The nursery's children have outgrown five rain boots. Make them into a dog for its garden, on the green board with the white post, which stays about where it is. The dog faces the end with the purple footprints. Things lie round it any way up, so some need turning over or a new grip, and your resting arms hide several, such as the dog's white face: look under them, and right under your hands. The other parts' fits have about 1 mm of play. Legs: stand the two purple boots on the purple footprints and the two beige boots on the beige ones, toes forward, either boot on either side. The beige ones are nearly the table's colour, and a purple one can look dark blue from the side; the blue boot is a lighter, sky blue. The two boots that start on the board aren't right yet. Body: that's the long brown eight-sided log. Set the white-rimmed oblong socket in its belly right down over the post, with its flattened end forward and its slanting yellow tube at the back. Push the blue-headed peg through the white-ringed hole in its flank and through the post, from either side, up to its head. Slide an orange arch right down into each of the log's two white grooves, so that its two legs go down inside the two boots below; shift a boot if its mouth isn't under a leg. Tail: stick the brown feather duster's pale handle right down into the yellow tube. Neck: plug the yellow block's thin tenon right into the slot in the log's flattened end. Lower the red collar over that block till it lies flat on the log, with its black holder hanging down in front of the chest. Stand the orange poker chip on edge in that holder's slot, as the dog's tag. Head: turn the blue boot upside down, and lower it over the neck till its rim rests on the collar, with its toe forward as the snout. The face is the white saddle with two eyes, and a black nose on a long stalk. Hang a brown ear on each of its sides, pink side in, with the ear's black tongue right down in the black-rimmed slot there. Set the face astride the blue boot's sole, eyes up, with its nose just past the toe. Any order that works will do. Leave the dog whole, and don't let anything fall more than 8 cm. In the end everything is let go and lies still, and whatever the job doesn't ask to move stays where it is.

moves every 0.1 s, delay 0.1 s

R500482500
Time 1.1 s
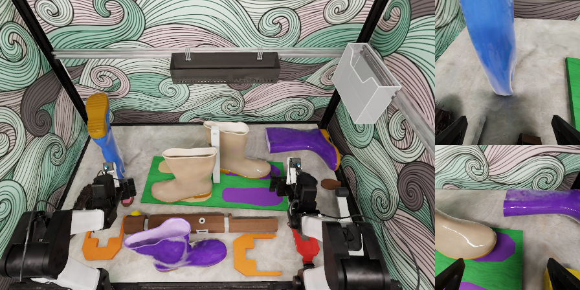C550 R561697377492535593600503508094 L401709374480551583598504521094

R499465501
R492451508503492501500
R485445515506485502500
R477463516505478502500
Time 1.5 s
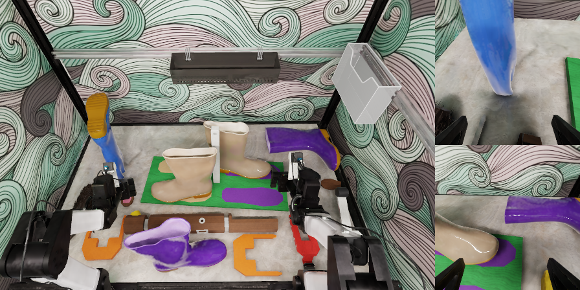C550 R560687378489533594599503510094 L401709374480551583598504521094

R473478513504474502500
R471484512505472502500
R469482513506470503500
R469475513509470503500
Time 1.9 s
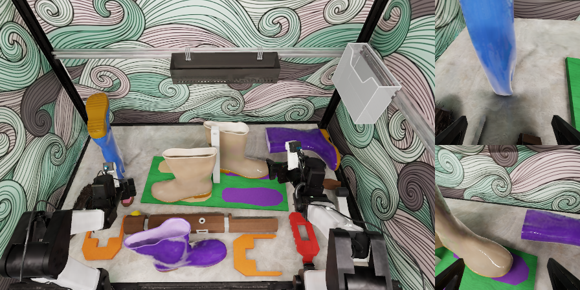C550 R554682383468530590595506531094 L401709374480551583598504521094

R470470513512470503500
R471469510513470503500
R472469509513470503500
R473469508513470503500
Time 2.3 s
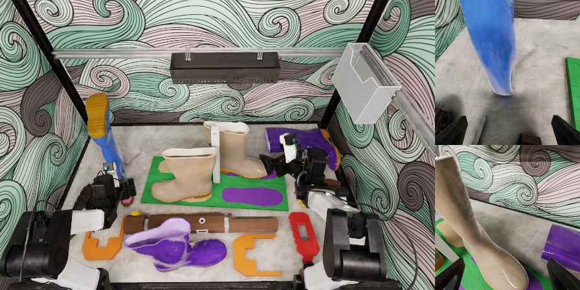C550 R546678387444523580583508555094 L401709374480551583598504521094

R474470506514470503500
R476472503514470503500
R478474501513470503500
R481475499513470503500
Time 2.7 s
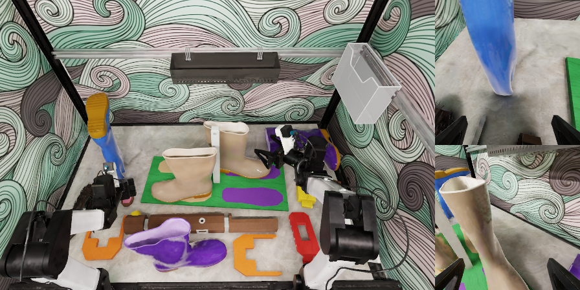C550 R539672391424513563565506576094 L401709374480551583598504521094

R483475497512470503500
R485477495512470503500
R486479493511471503500
R488482492510473502500
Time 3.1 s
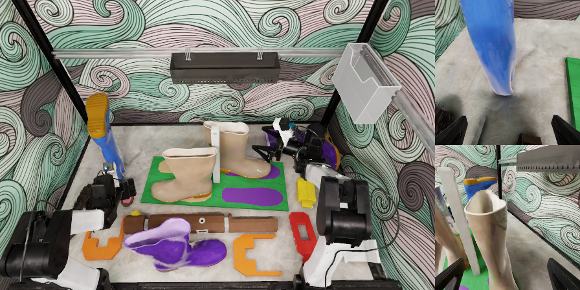C550 R533666392409504541541499591094 L401709374480551583598504521094

R490484491508475501500
R493487492505481500500
R496492493502488500500
R498498494500493500500
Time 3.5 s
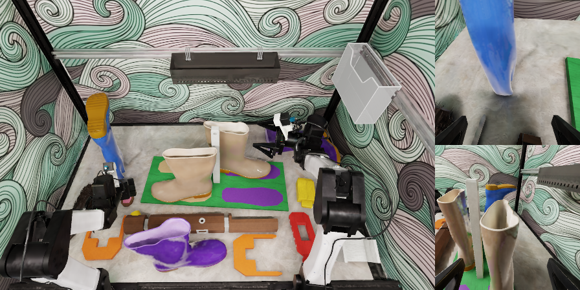C550 R531661392403500523522491597094 L401709374480551583598504521094

R499502496498496500500
R499501498499497500500
hold
hold
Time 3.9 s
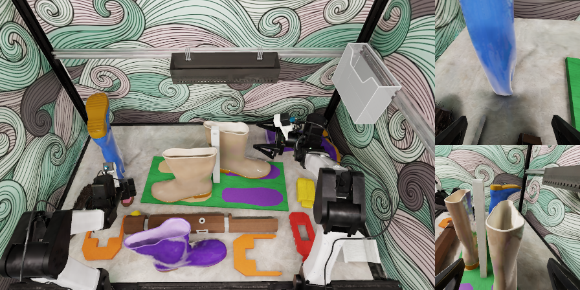C550 R531661390402501519519492598094 L401709374480551583598504521094

hold
hold
hold
hold
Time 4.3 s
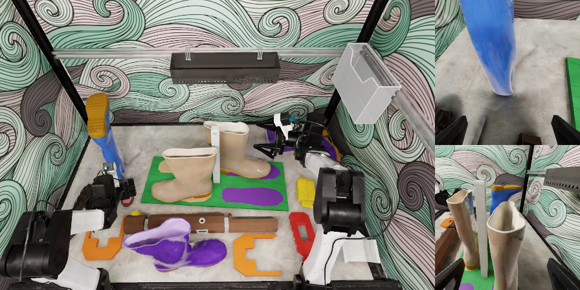C550 R531661390402501518518492598094 L401709374480551583598504521094

hold
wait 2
R487500502
R473500504500500501500
R467500506
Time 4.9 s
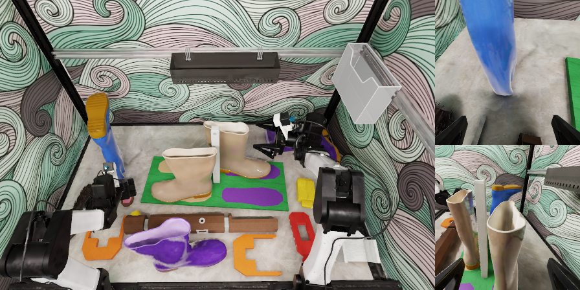C550 R530661390401500517517492598094 L401709374480551583598504521094

R468501507
R477500507499504501500
R483500508499505501500
R488499507500504501494
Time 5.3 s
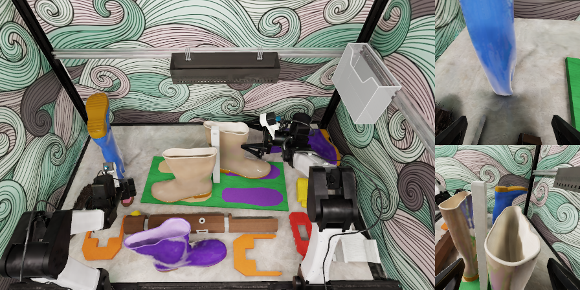C550 R520661391401500514514491599094 L401709374480551583598504521094

R492501506499504501494
R495501506499504501492
R496499505499503500495
R497500504499503500486
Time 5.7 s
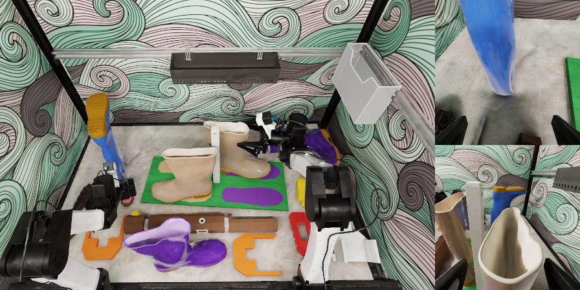C550 R517661392401500515515491598086 L401709374480551583598504521094

R497500504499502500488
R498500503500503500494
R498500503
R498500503
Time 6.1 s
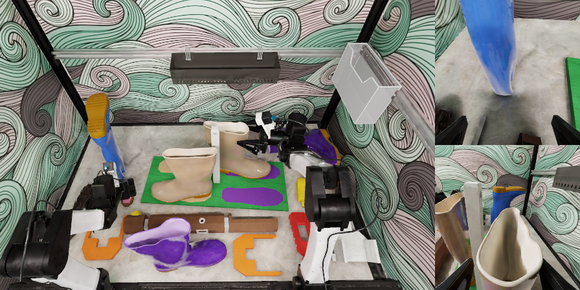C550 R517661392401500516516492598073 L401709374480551583598504521094

R498500502
R499500501500501500482
R500500500500500500482
R501500500500500500490
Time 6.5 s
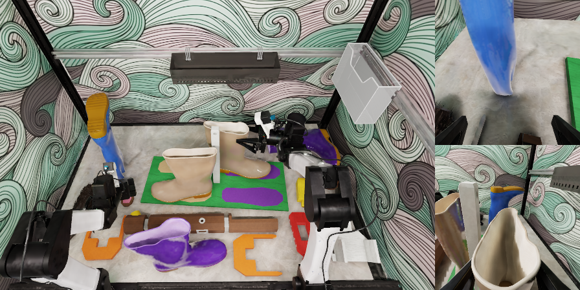C550 R516661393402500518518492598061 L401709374480551583598504521094

hold
hold
hold
R500500499500500500460
R500500499500500500460
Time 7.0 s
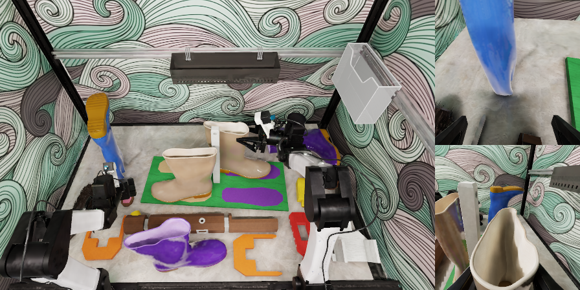C550 R516661393402500518518492598055 L401709374480551583598504521094

R500500499500500500460
R500500499500500500460
R500500499500500500460
R500487499
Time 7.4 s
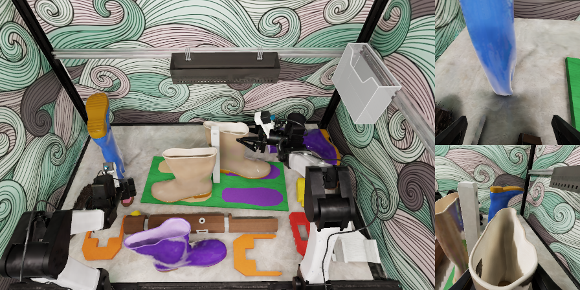C550 R516661393402500518518492598054 L401709374480551583598504521094

R500475499
R500463499
R500451498
R500453495
R500455493506499501490
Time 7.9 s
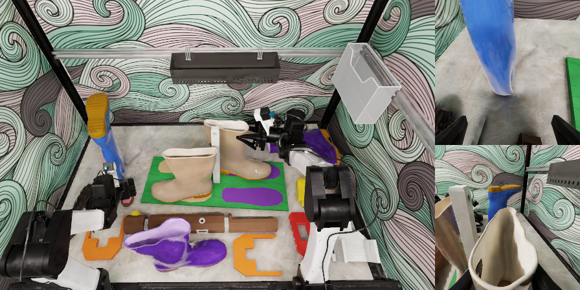C550 R516660395402502519519499598054 L401709374480551583598504521094

R500456492510499501490
R500456492512499501490
R500456492512499501490
R500456492512499501490
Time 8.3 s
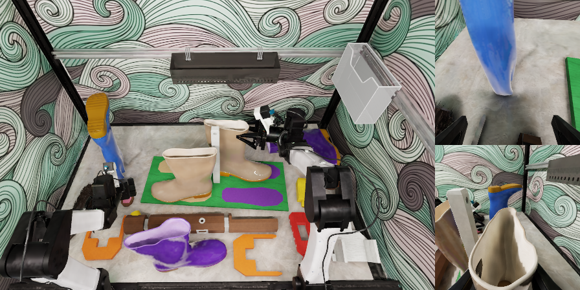C550 R516660395402503519519503598054 L401709374480551583598504521094

R500459493512499501490
R500470494510499500490
R500485496507499500490
hold
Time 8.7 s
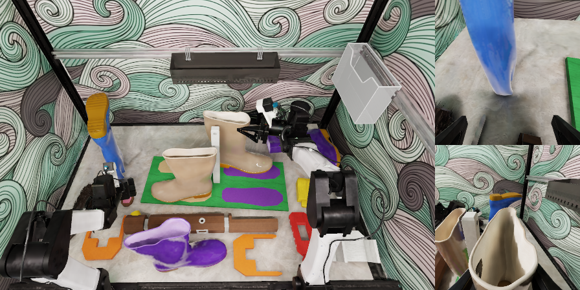C550 R516648393402500519519494598054 L401709374480551583598504521094

R500507501
R500508502
R500508503
R500508503
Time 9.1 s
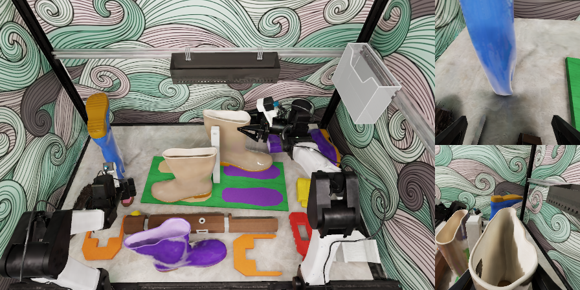C550 R516647392402499518518492598054 L401709374480551583598504521094

R500508503
R500508503
R500508503
R500508503
R500508502
R500507502
R500504501
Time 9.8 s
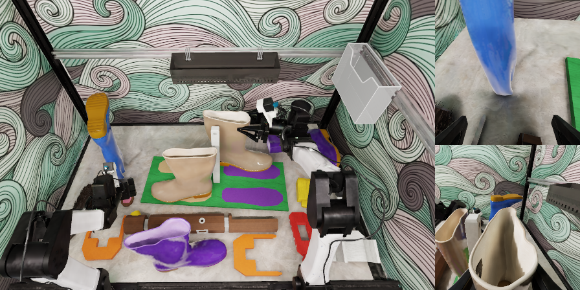C550 R516648393402500518518492598054 L401709374480551583598504521094

hold
hold
hold
R489499509
R477499517500499501490
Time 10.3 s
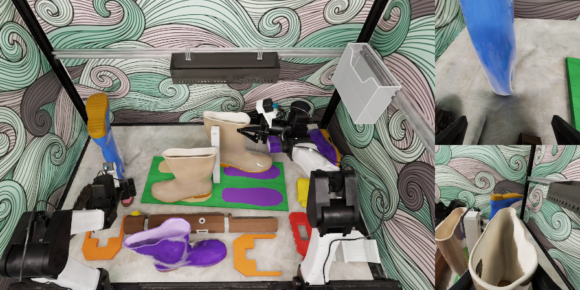C550 R516649393402500518518493598054 L401709374480551583598504521094

R466497525500498501490
R461493527
R465488525501500501490
R466486522
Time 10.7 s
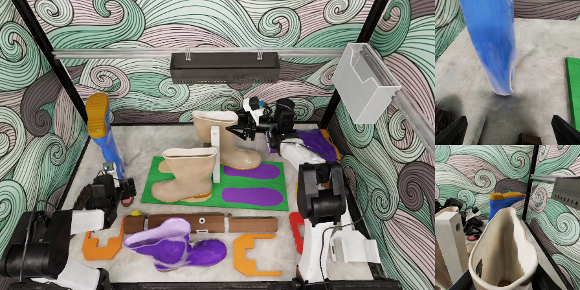C550 R505652399401500513513493599054 L401709374480551583598504521094

R465488522498501502490
R466491521497502502490
R463494519497502502490
R461494517496502502490
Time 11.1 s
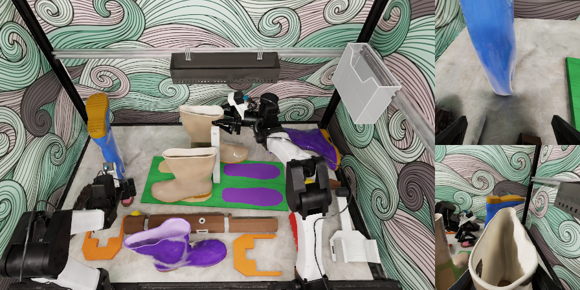C550 R493652405401499512512492599054 L401709374480551583598504521094

R464492515497503502490
R462490510498503502490
R461489504499503502490
R463488502499503502490
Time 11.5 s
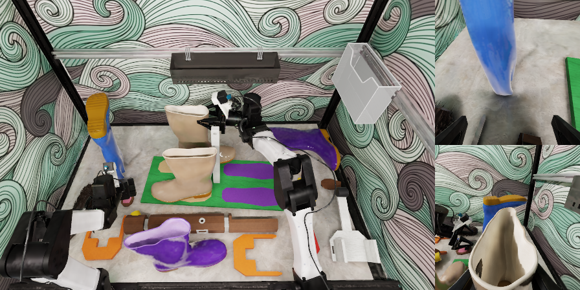C550 R480654407401499511512494599054 L401709374480551583598504521094

R465490495500501501490
R471490491
R477491489501500501490
R483490491502500501490
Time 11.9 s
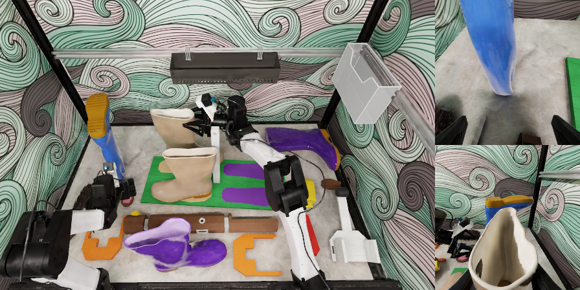C550 R468655404400499510510496599054 L401709374480551583598504521094

R489490494
R493492494503501501490
R495494494503501500490
R496494493
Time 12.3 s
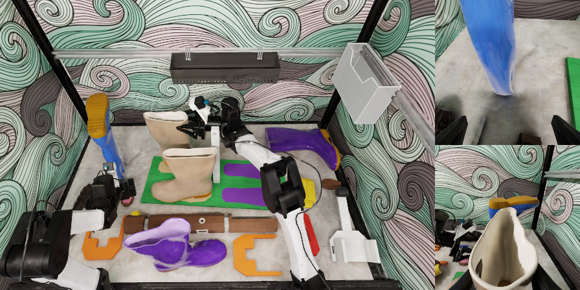C550 R464656401400500508508496600054 L401709374480551583598504521094

R495490492503499501490
R495487491504499501490
R495485490504499502490
R496486489504499501490
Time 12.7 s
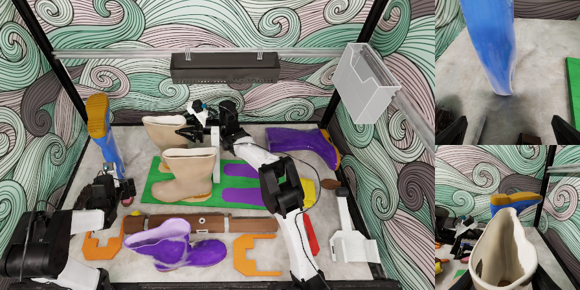C550 R462659400400501507507497600054 L401709374480551583598504521094

R498484491504499502490
R499480493505500502490
R499480493505500502490
R499480493505500502490
R499480493505500502490
R499480493505500502490
R499480494505500502490
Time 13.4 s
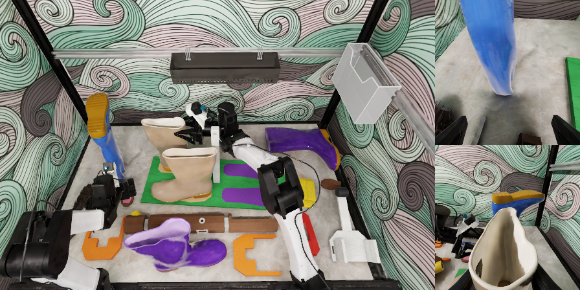C550 R461661399400502507507497600054 L401709374480551583598504521094

R500481495504500502490
R502481497503500502490
R501482497503500502490
R502486498503500502490
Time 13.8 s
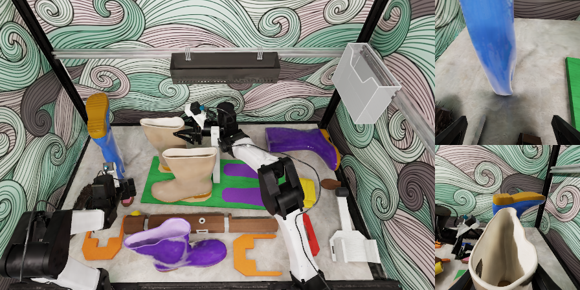C550 R461659398400501507507495600054 L401709374480551583598504521094

R501492500
R502499502
R502502503
R502503503
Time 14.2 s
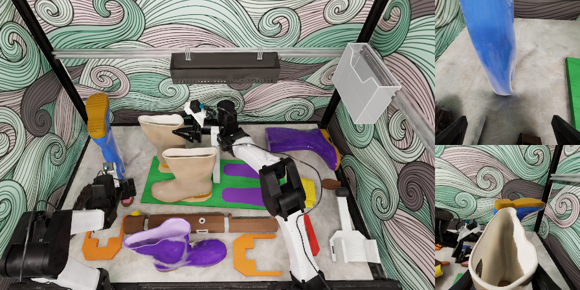C550 R461655397400500506506492599054 L401709374480551583598504521094

R501503503
R501503503
R501503503
R501503502
R500503502
R499503501
R499503501
R501508502
R502512502
R502514502
R502518502
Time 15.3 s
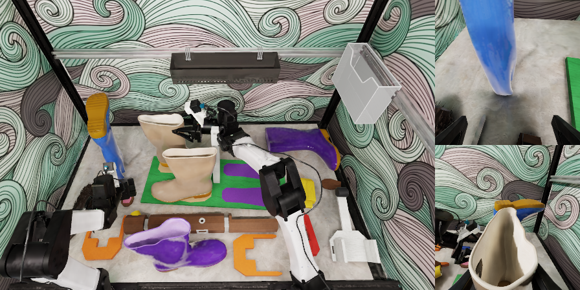C550 R461654397400499506507491599054 L401709374480551583598504521094

R502522502497499498490
R502522503497499498490
R502521503497500498490
R502521503497500498490
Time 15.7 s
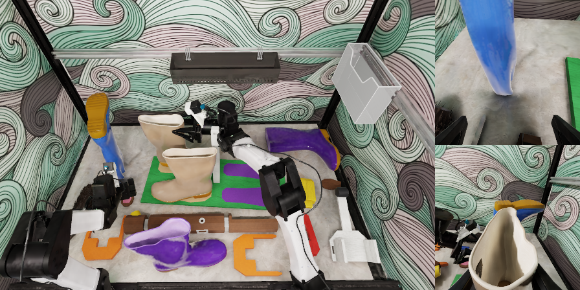C550 R461655396400498506507490599054 L401709374480551583598504521094

R502522503497500498490
R502521504497500498490
R502521504497500498490
R502523504497500498490
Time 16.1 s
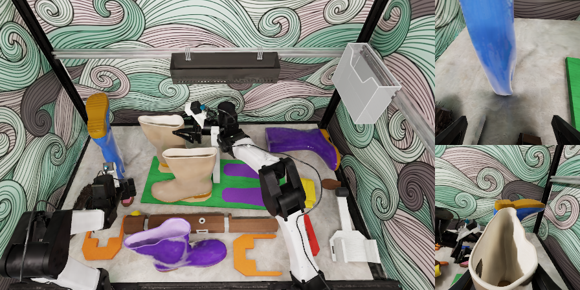C550 R461655396400498506507490599054 L401709374480551583598504521094

R502524504497500498490
R502526504497500498490
R502525504497500498490
R502524504497500498490
R501523504497500498490
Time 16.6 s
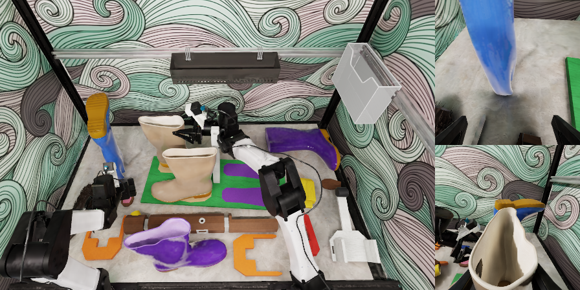C550 R461656396400498506507490599054 L401709374480551583598504521094

R501523504497500498490
R501523504496500498490
R501522504496500498490
R501517503497500498490
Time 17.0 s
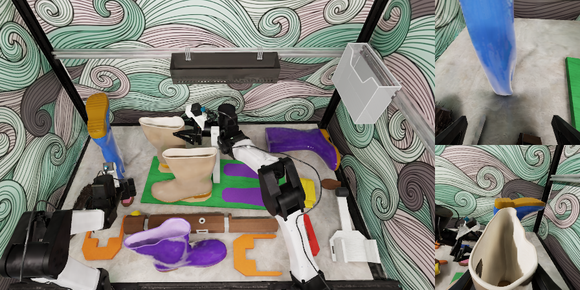C550 R461658397400498507507491599054 L401709374480551583598504521094

R501508501
R500502500
hold
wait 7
R500503500499500500528
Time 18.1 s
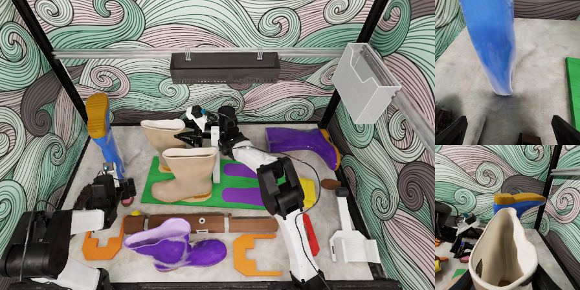C550 R461661397400499506507492599054 L401709374480551583598504521094

R500504500499500499528
R500504501499500499522
R500506501496500499500
R499506501495500499500
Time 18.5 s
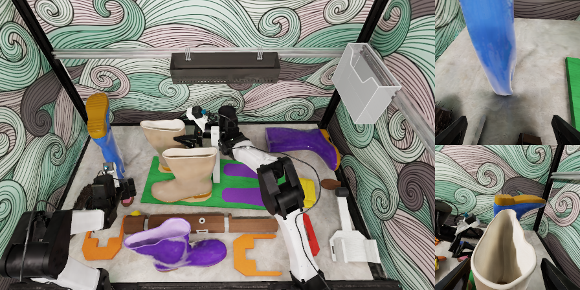C550 R462660397400498506506488599080 L401709374480551583598504521094

R499507500494500499500
R498508501494500498500
R498508501494500498500
R498507500494500499500
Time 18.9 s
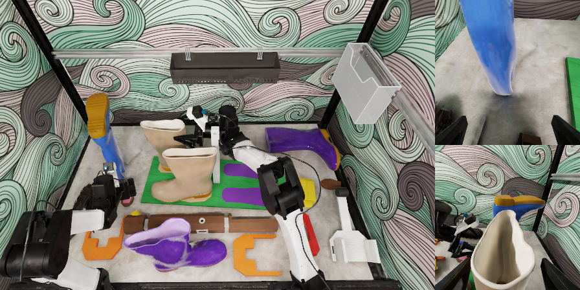C550 R462660397400498506506488599080 L401709374480551583598504521094

R499508500495500499500
R499507500496500499500
R499507500496500499500
R499506500497500499500
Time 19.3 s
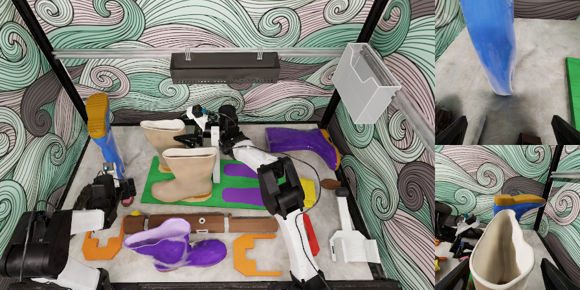C550 R462660397400499506506491599080 L401709374480551583598504521094

R499505500
R499505500
R499504500
R500504500
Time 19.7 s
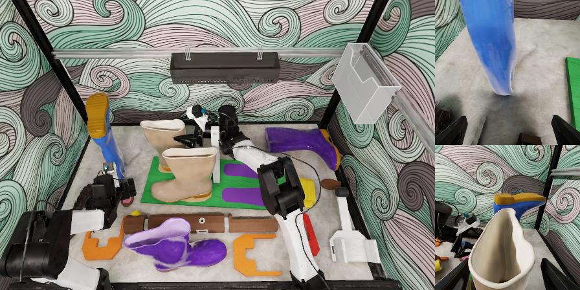C550 R462661397400500506506492600080 L401709374480551583598504521094

R500504500
R500504500
R499504500
R500503500
R500503500
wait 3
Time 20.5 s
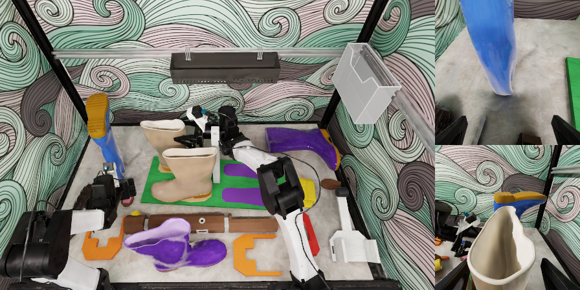C550 R462662397400500506506493600080 L401709374480551583598504521094

hold
R503487499
R505474497
R507462496
R509448494
R509429494505501503500
R510415493506502504500
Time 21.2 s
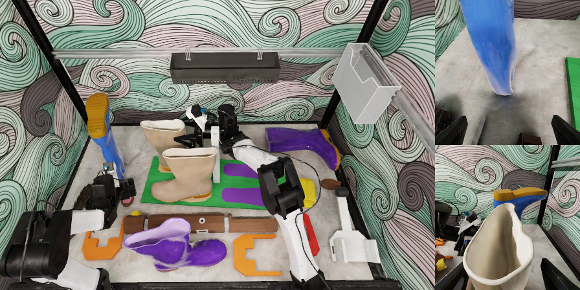C550 R462661398400503506506498600080 L401709374480551583598504521094

R509425493506501504500
R508423482505500503500
R506423471502499502500
R508432460501497499500
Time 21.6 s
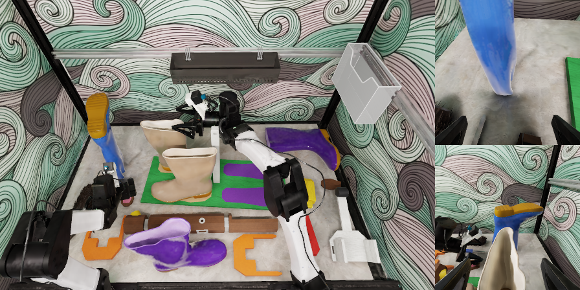C550 R463646397400501506506496600080 L401709374480551583598504521094

R510439451503496498500
R510449444503495497500
R506466454503495497500
R507481455503495497500
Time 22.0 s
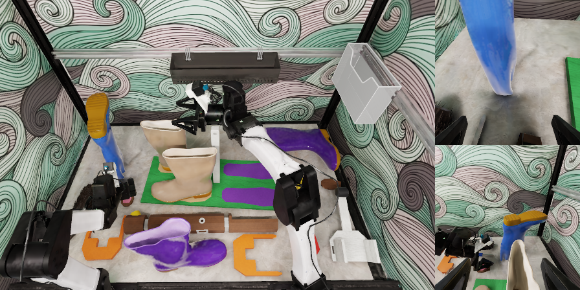C550 R466631386400503505505496600080 L401709374480551583598504521094

R510490455502495496500
R513492448502494496500
R510482456505495499500
R512479453507494500500
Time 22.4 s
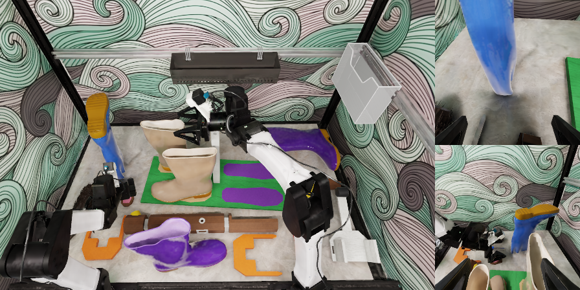C550 R468634376400509502502500600080 L401709374480551583598504521094

R514483451507494500500
R517490446505494499500
R513487456506494500500
R513490457506494501500
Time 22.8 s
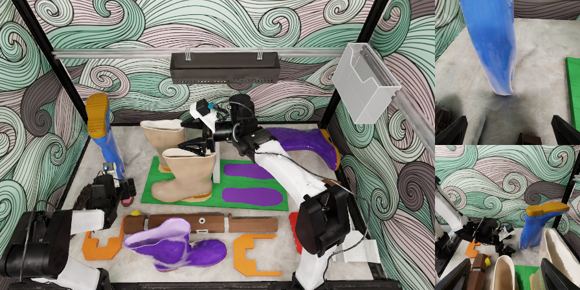C550 R472634365401511499499500600080 L401709374480551583598504521094

R515496457506494501500
R518505451504494500500
R513495461506495502500
R513494461507494503505
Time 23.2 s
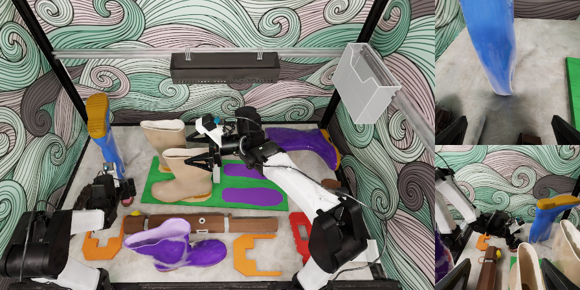C550 R477639354401514496496501600080 L401709374480551583598504521094

R514497460507494503505
R517505455506494502500
R513497464507494503500
R512497465508494504500
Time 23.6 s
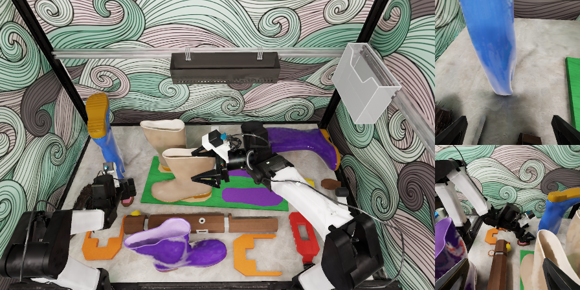C550 R482645345401515493494503600084 L401709374480551583598504521094

R512502463508494504500
R515511458506494503500
R511502466507494504500
R508500467507494504500
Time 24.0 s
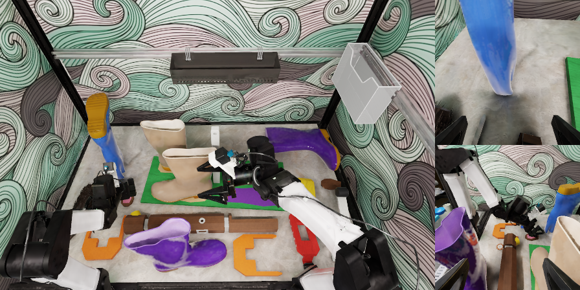C550 R486652336402516491491504600084 L401709374480551583598504521094

R507504465507494504500
R509512459506494503500
R507505468507494504500
R501504470507495504500
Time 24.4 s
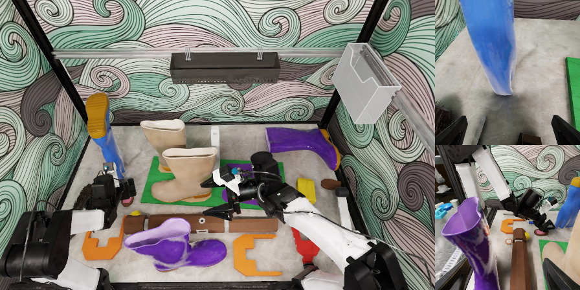C550 R489659327402516487488505599084 L401709374480551583598504521094

R497505469507495504500
R495510466506495503500
R496506473506497503500
R494500481505500503500
